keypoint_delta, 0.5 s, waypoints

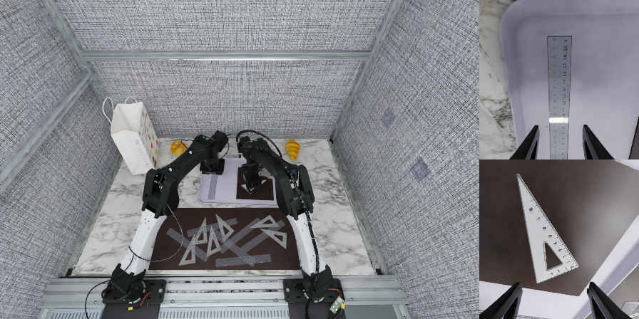R 44 830 539, -7 100 -2, 23 -1 -97, 69. L -120 821 594, -2 98 19, 100 3 -6, 43. Camera 876, 0 77 64, 100 0 0

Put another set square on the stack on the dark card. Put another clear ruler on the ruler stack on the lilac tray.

R535460429461503461563497515 L460467386482500522481500468
